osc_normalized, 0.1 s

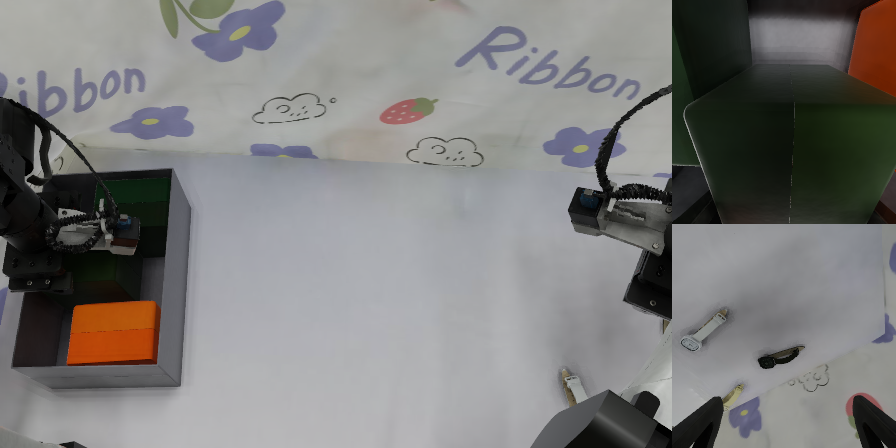R 252 -401 218, 15 -11 -98, 89 -41 18, 93. L 283 289 103, 3 0 -100, -99 -11 -3, 77. Camera -12 -66 826, 44 2 -90, 4 -100 0

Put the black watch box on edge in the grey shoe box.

[0.000, 0.000, 0.000, 0.000, 0.000, 0.000, -1.00, -0.001, 0.001, 0.002, 0.000, 0.000, 0.000, -0.20]
